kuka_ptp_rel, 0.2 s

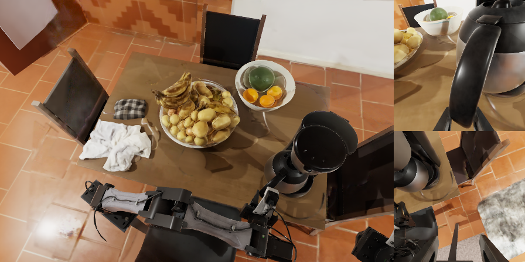R joints -13 77 100 -84 -6 -11, 278 -353 314, 48 1 -88, 0 -100 -1, 52. L joints -71 144 119 -57 -68 -77, 310 -115 92, 90 24 -36, 23 -97 -9, 27. Camera 21 -54 934, 38 26 -89, 57 -82 0

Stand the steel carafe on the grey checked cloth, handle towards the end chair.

R: GRIP(52.3)
L: PTP_REL {A1 0.02, A2 0.06, A3 0.16, A4 0.05, A5 -0.01, A6 0.03}
L: GRIP(0.0)
